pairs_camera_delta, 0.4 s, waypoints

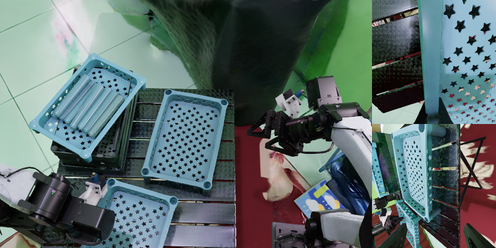R 186 36 946, -69 20 69, 69 47 55, 74. L -223 257 898, 11 50 86, 95 20 -23, 11. Camera 988, 0 -47 -88

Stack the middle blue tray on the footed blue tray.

R: position x=+0 y=+1 z=+0 rotation rx=+0.4 ry=-0.4 rz=+0.5 grip=+1 | L: position x=+31 y=-90 z=-45 rotation rx=-0.3 ry=+0.4 rz=-0.1 grip=-11
